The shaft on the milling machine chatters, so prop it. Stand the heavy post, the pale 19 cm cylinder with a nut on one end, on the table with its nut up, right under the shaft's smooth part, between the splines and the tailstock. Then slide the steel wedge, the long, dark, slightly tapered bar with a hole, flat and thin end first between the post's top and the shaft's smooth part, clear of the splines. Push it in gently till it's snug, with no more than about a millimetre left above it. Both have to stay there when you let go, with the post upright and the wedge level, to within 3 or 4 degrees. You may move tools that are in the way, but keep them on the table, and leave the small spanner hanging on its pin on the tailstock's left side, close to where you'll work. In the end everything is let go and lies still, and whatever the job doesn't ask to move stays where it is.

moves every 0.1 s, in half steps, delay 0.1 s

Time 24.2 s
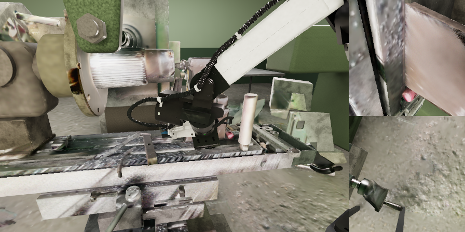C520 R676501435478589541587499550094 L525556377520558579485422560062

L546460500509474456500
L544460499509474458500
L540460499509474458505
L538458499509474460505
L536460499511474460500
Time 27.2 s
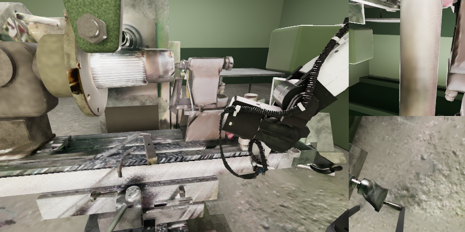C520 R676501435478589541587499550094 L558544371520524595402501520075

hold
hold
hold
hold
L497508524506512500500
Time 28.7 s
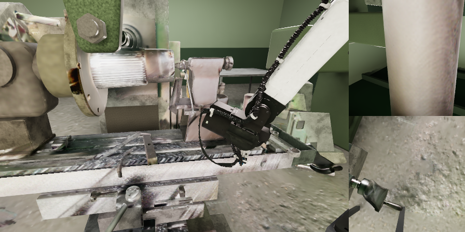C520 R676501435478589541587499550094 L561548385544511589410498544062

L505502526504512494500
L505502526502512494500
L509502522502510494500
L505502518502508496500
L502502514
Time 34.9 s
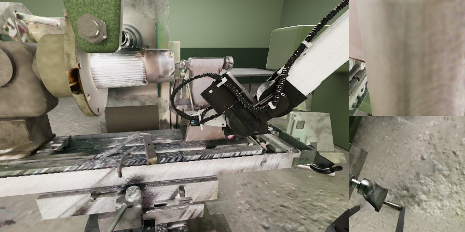C520 R676501435478589541587499550094 L541540382514521597485404523037

L418482505515490605490
L414484505515488605490
L412482507514486607490
L410478507514486609490
L410476507512486610490
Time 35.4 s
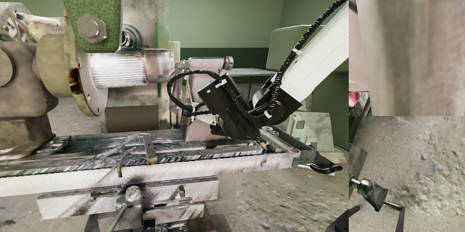C520 R676501435478589541587499550094 L534541382506519598519403518037

L408472505512484610490
L406468507512484612490
L402462507512482616490
L398456509512480618490
L394448508514480621490
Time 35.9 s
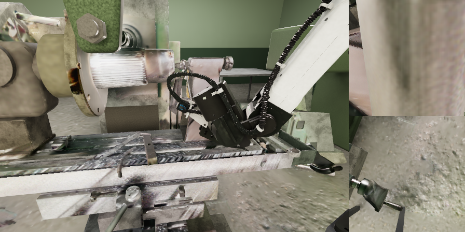C520 R676501435478589541587499550094 L529545382502518598543411516037

L390440508514478623490
L388434510514478627490
L386428510516476629490
L386424510516476629490
L386424508516474629490
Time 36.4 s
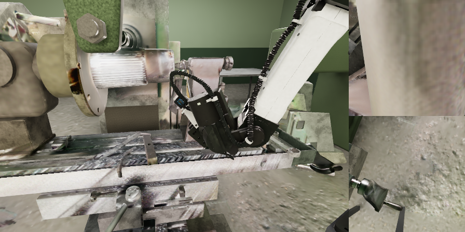C520 R676501435478589541587499550094 L522547384498515599570429513037

L388424506516470627490
L402422503516470611490
L404422503516468607490
L408418501517468605490
L406418503517468603490
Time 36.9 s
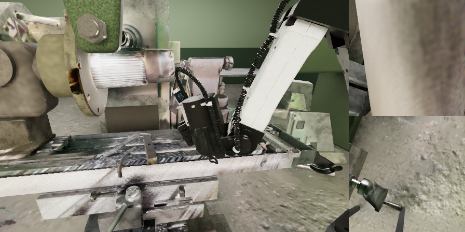C520 R676501435478589541587499550094 L516548385495511599588453510037

L412418501515468593490
L414418499517466591490
L414420499517466591490
L412422499517464593490
L412422499517464591490
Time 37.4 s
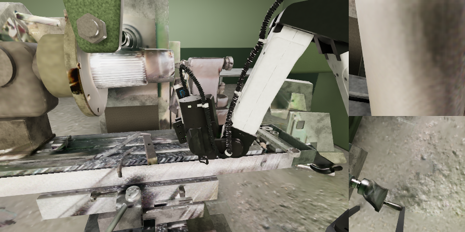C520 R676501435478589541587499550094 L512547386494508600595470508037

L418420497517464583490
L422418495517464577490
L428418494518464571490
L430420494518464567490
L430422494518464565490
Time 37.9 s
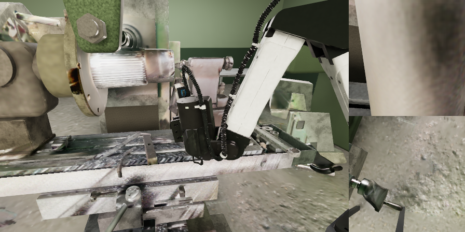C520 R676501435478589541587499550094 L510547387494507600598479507037

L430422494518464563490
L432424492518464561490
L440426490516464555490
L448430490516468551490
L456434491515472545490
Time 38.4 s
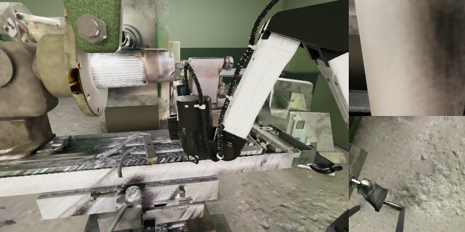C520 R676501435478589541587499550094 L506546387489504599599488511037

L464440493515476541490
L470444493513480536490
L476450495511482532490
L482454495511486528490
L488458496509490524490
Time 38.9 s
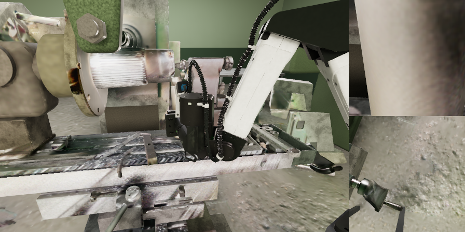C520 R676501435478589541587499550094 L503543387482501598598496518037

L494462498507494522490
L498470498507496518490
L500474500505498516490
L502476500506500514490
L502478500504500512490
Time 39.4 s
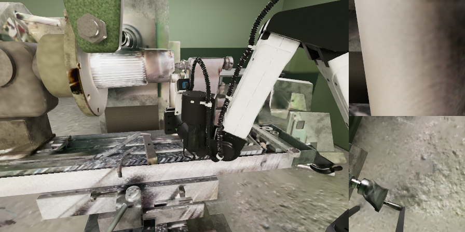C520 R676501435478589541587499550094 L501541386478498598598501522037

L502480500504500512490
L502480500504500512490
L502480500504500512490
L502480500504500512490
L502480500504500512490
L502480500504500512490
L502480500504500512490
L502480500504500512490
L502480500504500512490
L485492518508502512490
L467504535510504512490
L448516548512506512490
L450526556512506508490
L460524561512508508490
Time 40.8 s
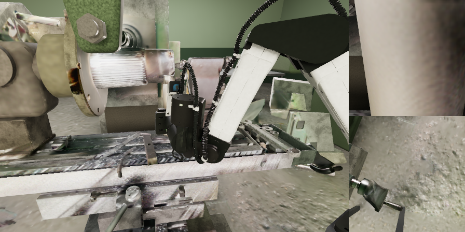C520 R676501435478589541587499550094 L494543390479496598598503521037

L468512563514510512490
L472494567516510515490
L474482567515510517490
L482474565513508516490
L486470566512506514490
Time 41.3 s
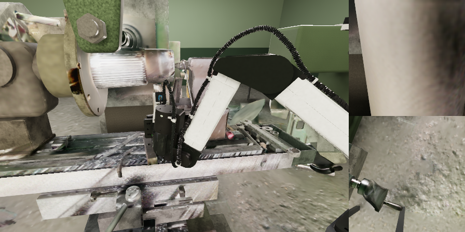C520 R676501435478589541587499550094 L486551403486493599599502514037

L490474558510504512490
L490482554508500506490
L492478550508498504490
L492472548508498504490
L493476542506496504490
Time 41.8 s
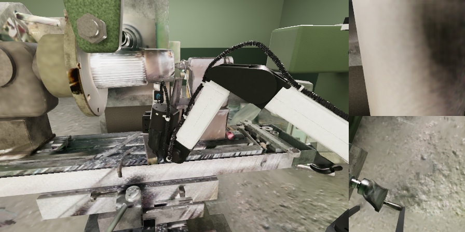C520 R676501435478589541587499550094 L485551412491490599599505510037

L493482534506496502490
L491490522504496502490
L490498512502494502490
L488504508500494500490
L490504506500494498490
